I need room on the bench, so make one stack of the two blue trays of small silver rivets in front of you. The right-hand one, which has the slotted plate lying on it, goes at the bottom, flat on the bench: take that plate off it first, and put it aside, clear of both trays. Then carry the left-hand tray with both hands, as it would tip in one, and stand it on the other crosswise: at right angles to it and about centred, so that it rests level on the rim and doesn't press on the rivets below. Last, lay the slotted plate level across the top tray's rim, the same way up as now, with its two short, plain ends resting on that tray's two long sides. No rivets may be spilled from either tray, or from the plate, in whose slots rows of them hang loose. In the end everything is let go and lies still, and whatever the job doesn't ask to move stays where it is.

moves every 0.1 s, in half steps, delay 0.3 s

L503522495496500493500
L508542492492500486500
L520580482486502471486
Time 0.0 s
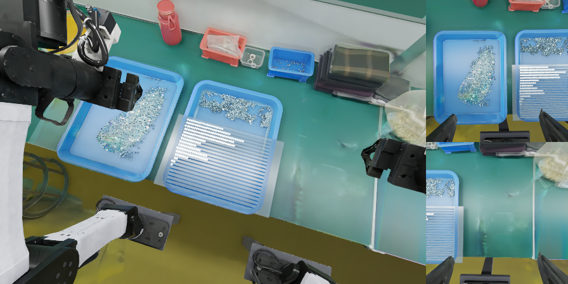C573 R583606273512590543596500473092 L453605310514588545596499472092

L530604473484504457486
L539628462478506444482
L549640459475508434488
L556638461477510434483
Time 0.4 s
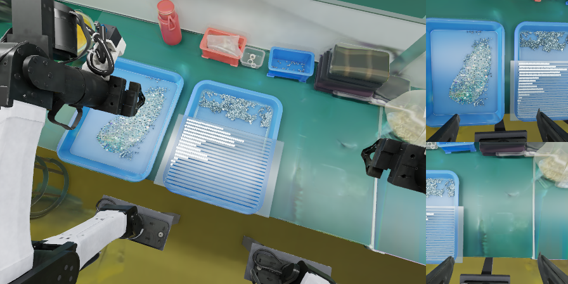C573 R583606273512590543596500473092 L452616309519591538596491474082

L561628464480510437488
L561604472488510449493
L558590477491508461500
L549558484497506474500
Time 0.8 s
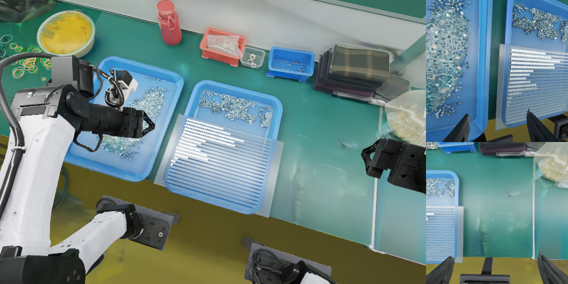C573 R583606273512590543596500473092 L456643302543587524590461480060

L542538488499504482500
L531514493500502485500
L522502496499502488500
L516494499500502492500
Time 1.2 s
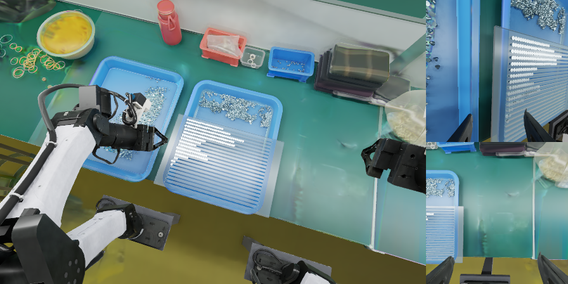C573 R583606273512590543596500473092 L462660299557580519582446480056

L513494503500502492500
L513494503500502494500
L513494503502502493500
L511492503503502495500
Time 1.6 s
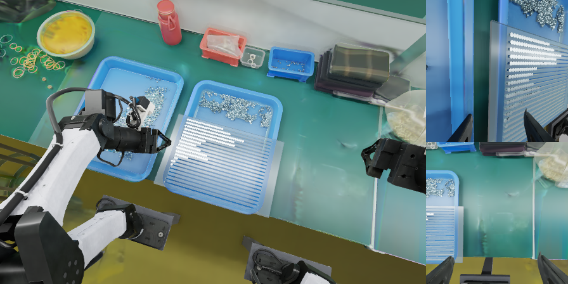C573 R583606273512590543596500473092 L464661298559579518581444481056

L506494500
L504496499
hold
hold
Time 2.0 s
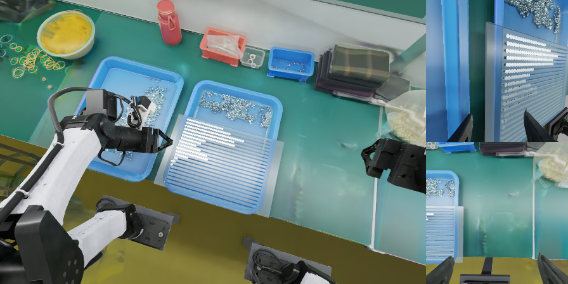C573 R583606273512590543596500473092 L465661298560578518579443480056

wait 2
L502504499
L506510498
L510522497
L514530492
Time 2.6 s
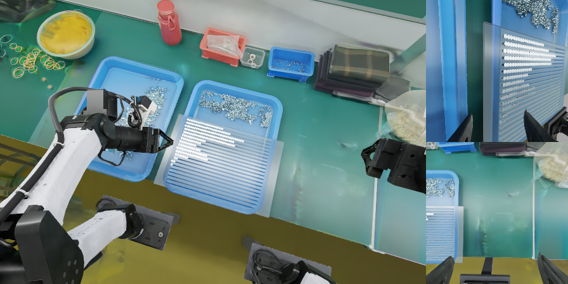C573 R583606273512590543596500473092 L466661298561577518579442480056

L518534489496500501500
L518536489
L518534489
L517534487494498502500
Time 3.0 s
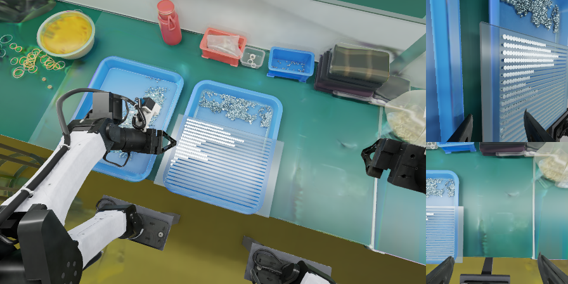C573 R583606273512590543596500473092 L468664298562576519578442477056

L507526490492498502494
L498518494493496504494
L497496497494498502486
L499476498498500499488
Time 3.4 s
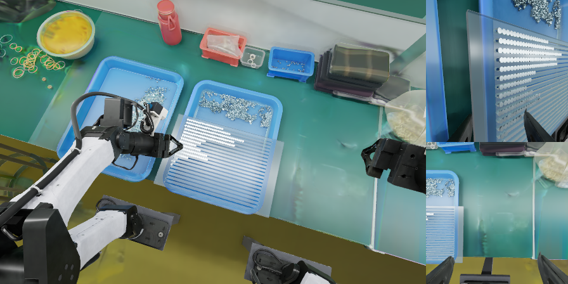C573 R583606273512590543596500473092 L472667297563576518578442476055

L502452501498500486488
L504426515504502476494
L507412525503502453489
L508408527500502435492
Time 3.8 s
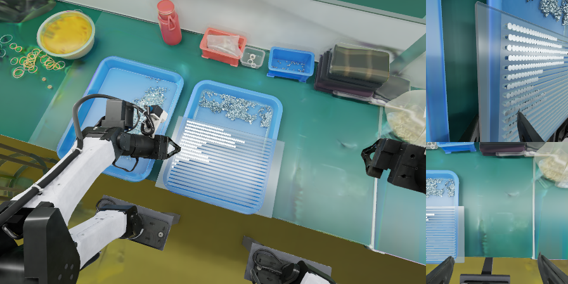C573 R583606273512590543596500473092 L471668295561578515579442481039

L511416524497502422485
L515418525499504415488
L522414525506502417487
L523412529512498424492
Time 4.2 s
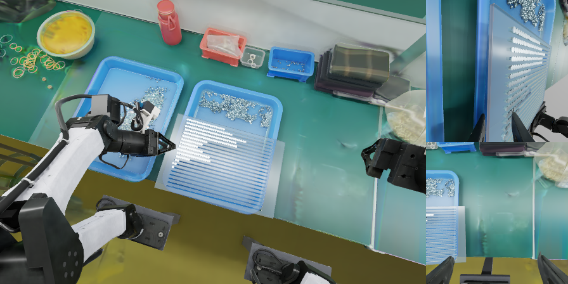C573 R583606273512590543596500473092 L470660295574566510567426490025

L534406524520496446487
L543408521524494466491
L543414513517494481495
L538422502502494485500
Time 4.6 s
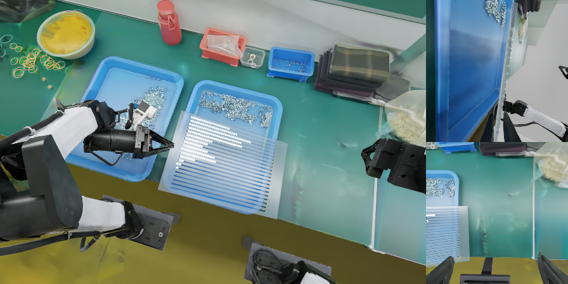C573 R583606273512590543596500473092 L473651293594535503535406501008

L525444501489492484500
L517456501486490481500
L511462503487490477496
L511460503491492476496
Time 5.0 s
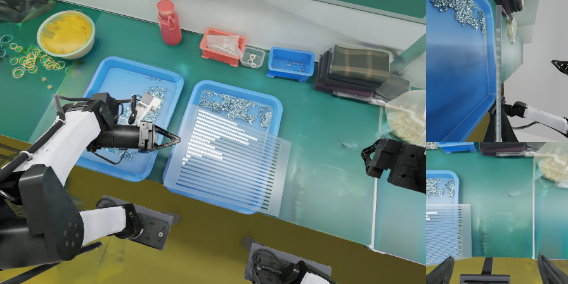C573 R583606273512590543596500473092 L478643294594533505533407488005

L511458503495494474496
L511458503497494476496
L510458506502496477496
L510460506502496477496
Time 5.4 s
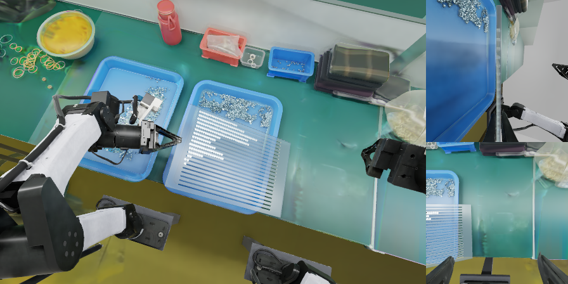C573 R583606273512590543596500473092 L479643294594535505535407493005

L508464506502496479496
L508470506503498482496
L505476505503498487496
L503482503501498489496
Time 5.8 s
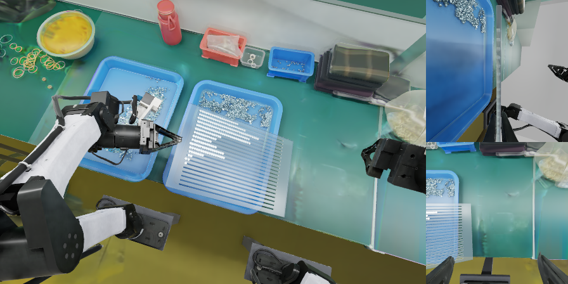C573 R583606273512590543596500473092 L479642294595532506532405495005

L501488504502500493496
L501492504
L499498504
L498500507
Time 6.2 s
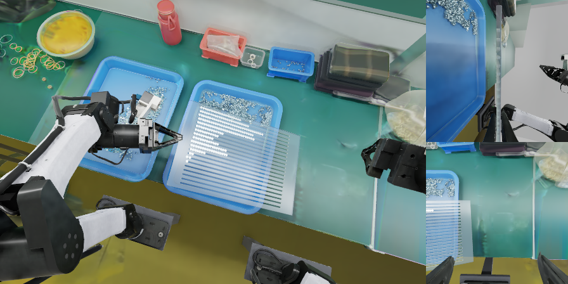C573 R583606273512590543596500473092 L480639294596525507526404495005

L497502505
L497502505
L499502504
L499502504
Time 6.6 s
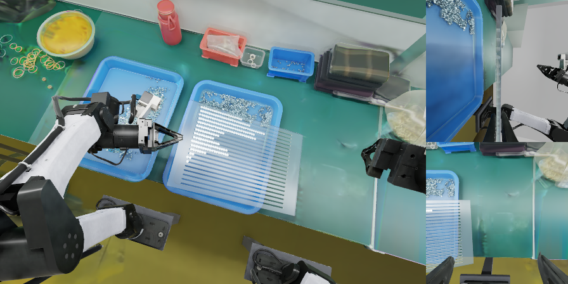C573 R583606273512590543596500473092 L480638294597524507524403495005

L499504502
L499504502
hold
hold
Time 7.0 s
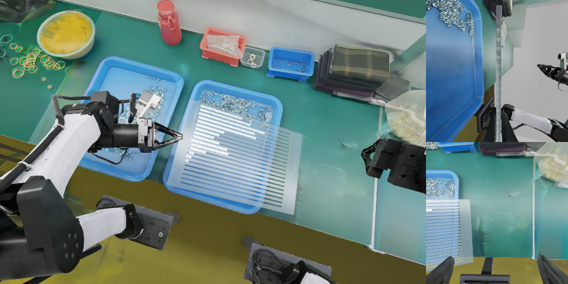C573 R583606273512590543596500473092 L480638295597524507524403493005

hold
L508502498
L515500496
L533500484499500502496
L547500468492500500496
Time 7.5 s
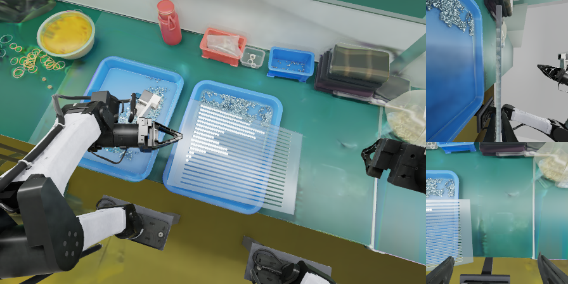C573 R583606273512590543596500473092 L480638295597524507524403493005

L561504460482496501496
L568510460471490502496
L582512460465484502496
L592516466463478502496
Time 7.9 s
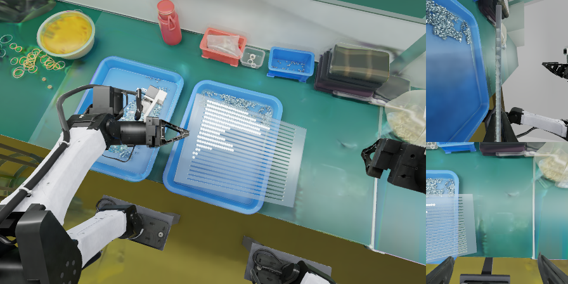C573 R583606273512590543596500473092 L486637296597524509526406477005

L606516472463472500496
L614514482467466501496
L617510494475460501496
L621510507482456501496
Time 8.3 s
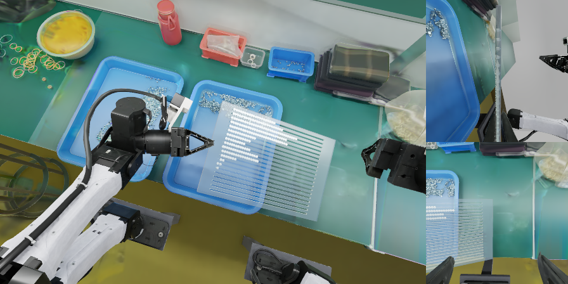C573 R583606273512590543596500473092 L502635288598520504521406474005

L621512516487452499496
L625500523495450497496
L631478530502450491496
L636460534508450483496
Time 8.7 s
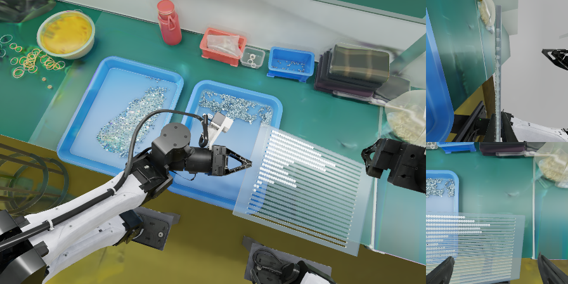C573 R583606273512590543596500473092 L525637275598521497520403485005

L640452531509452481496
L638456525509454481496
L629460524509458479496
L623458523509458479496
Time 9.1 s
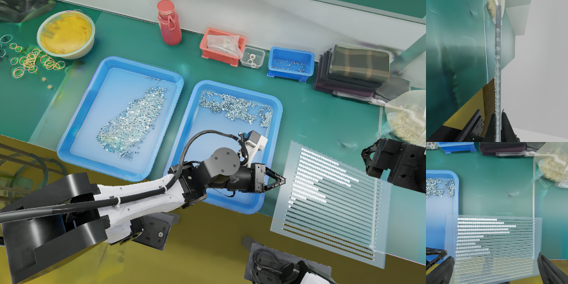C573 R583606273512590543596500473092 L547644267597526498525404491005

L593466534509460479496
L568474541509460481496
L534500553515462496496
L514522556522462512496
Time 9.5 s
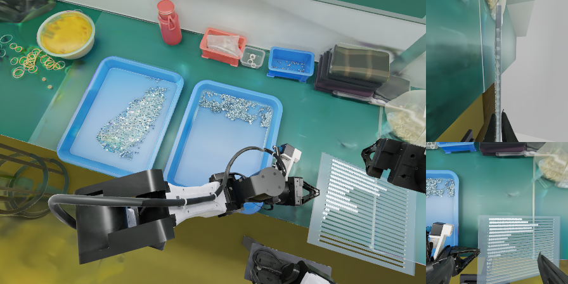C573 R583606273512590543596500473092 L567649261596526500526404491005

L498546559532464533509
L485580558540466553500
L475594557544468560514
L480574555548472551500
